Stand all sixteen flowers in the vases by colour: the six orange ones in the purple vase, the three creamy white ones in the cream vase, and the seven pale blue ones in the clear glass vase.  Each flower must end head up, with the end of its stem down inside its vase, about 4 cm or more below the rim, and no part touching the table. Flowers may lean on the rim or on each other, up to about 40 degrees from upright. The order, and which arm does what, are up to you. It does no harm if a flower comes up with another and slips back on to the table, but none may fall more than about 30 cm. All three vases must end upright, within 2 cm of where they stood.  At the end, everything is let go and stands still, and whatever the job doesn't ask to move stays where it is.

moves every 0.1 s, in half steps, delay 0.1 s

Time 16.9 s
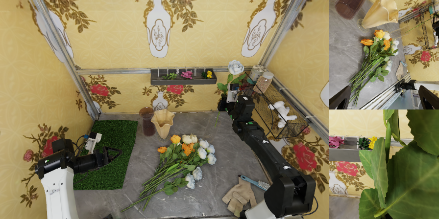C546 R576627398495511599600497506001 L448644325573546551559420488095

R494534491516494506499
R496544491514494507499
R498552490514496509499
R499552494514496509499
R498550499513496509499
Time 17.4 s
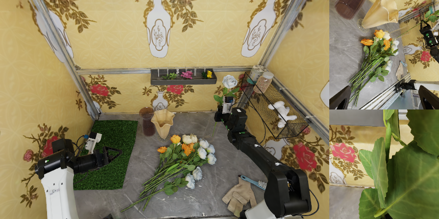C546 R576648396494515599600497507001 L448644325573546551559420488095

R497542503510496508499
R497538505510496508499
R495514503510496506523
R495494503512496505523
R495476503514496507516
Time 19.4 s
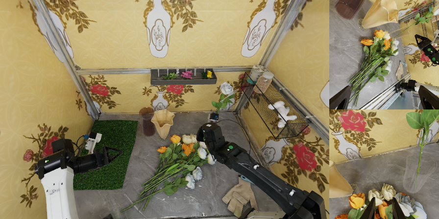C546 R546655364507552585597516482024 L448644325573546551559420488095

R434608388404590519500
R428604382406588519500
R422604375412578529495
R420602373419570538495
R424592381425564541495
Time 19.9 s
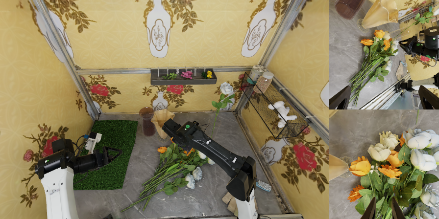C546 R523674353523590538577508436021 L448644325573546551559420488095

R416580399430562544500
R434578421443548528500
R453580435451536512500
R478582450462522495500
R494586458468514485500
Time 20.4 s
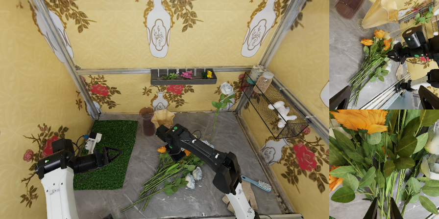C546 R512691340511599500554494416018 L448644325573546551559420488095

R504578466476508485500
R511568471483506488500
R508544475488504493500
R502526483493504498500
R497512488
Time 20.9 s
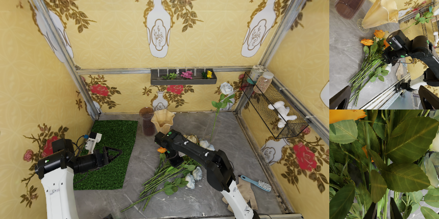C546 R513703337517598488550481416018 L448644325573546551559420488095

R499510488
R499506488
R501506487495502497500
R501504487495502497500
R501504485495502497500
R503504485495502497500
R503506485495502497500
R503506485495502497500
R503504485495502497500
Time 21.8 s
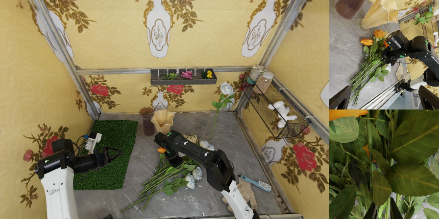C546 R512704337516598489550482416018 L448644325573546551559420488095

R501502487495502497500
R501502487495502497500
R501502487495502497500
R501502487495502497500
R501502485495502497500
R501502487495502497500
R503502487495502497500
R504502491
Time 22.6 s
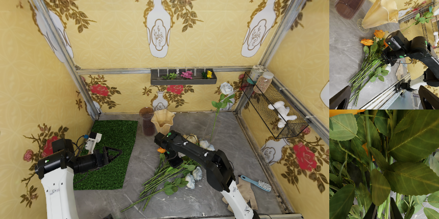C546 R512705336516598488550482415018 L448644325573546551559420488095

R506502490
R506502490
R506502490
R506502490
R506502490
R509510487495502495500
R512518483492502494500
R513526485494500493500
R507530488
R502532493
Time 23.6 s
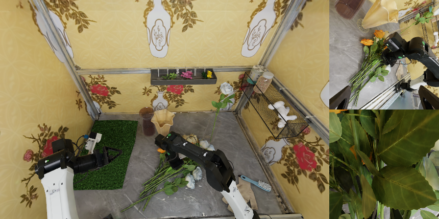C546 R514707334519597485548477416018 L448644325573546551559420488095

R500532498
R497522503
R493512506
R490502509505500505482
R492502508503500505482
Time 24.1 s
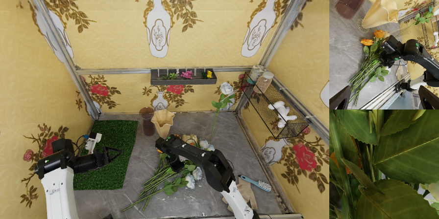C546 R515711332521596483548475416011 L448644325573546551559420488095

R492502508505500503495
R492502508
R494502508
R494502508
R492500508
R492502508
R494502508
R494502508
R494502508
R494502508
R494502510
R494502508
R494502508
R494502508
R494502508
R494502508
R494502508
R494502508
R497474513508500498497
R502446516511498493497
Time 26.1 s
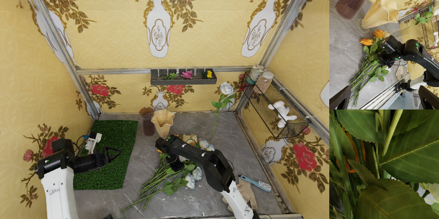C546 R515711332521596483548475416004 L448644325573546551559420488095

R507412521523498492497
R523388517528496489497
R542374512534492488497
R551350514541488492497
R563328524550478494497
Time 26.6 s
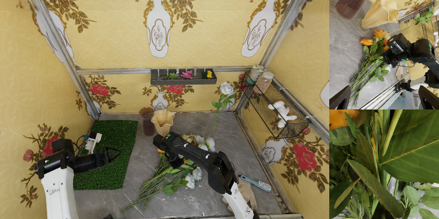C546 R514699336522598498550487414004 L448644325573546551559420488095

R578322524555470489497
R591326525557462480497
R597332528557458472497
R598334532556458466497
R597332534555458462497
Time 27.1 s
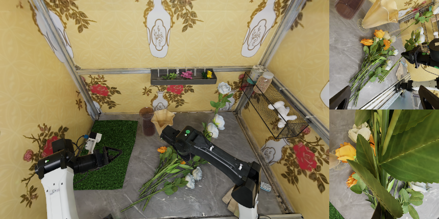C546 R524667340520592535564515425004 L448644325573546551559420488095

R600330538554462458497
R601322542553466456497
R608320548550472453497
R617322552547478447497
R622330555550474445497
